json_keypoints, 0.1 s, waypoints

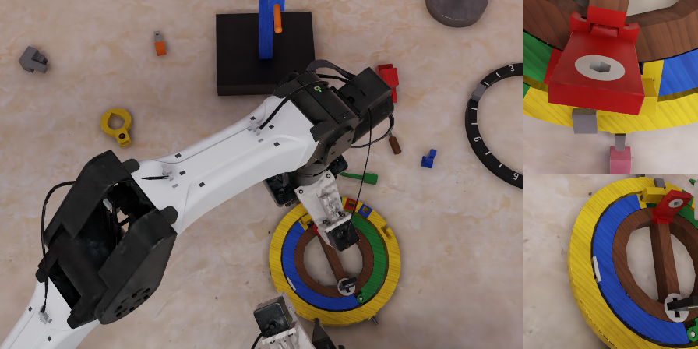R 108 -57 67, 76 1 -65, 30 -90 33, 31. L 317 -45 43, 13 7 -99, -51 86 0, 25. Camera -6 -1 845, 39 0 -92, 0 -100 0
{"right": {"points": [17.0, -58.6, 145.7, 100.2, -34.7, 58.8, 115.3, -80.0, 75.4]}, "left": {"points": [301.6, -53.7, 161.6, 305.7, -25.5, 42.8, 328.8, -64.6, 43.1]}}

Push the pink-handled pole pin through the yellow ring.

{"right": {"points": [17.4, -58.4, 146.1, 100.2, -34.7, 58.8, 115.2, -80.2, 75.4]}, "left": {"points": [304.6, -50.3, 142.3, 308.3, -21.3, 23.6, 331.7, -60.9, 23.6]}}
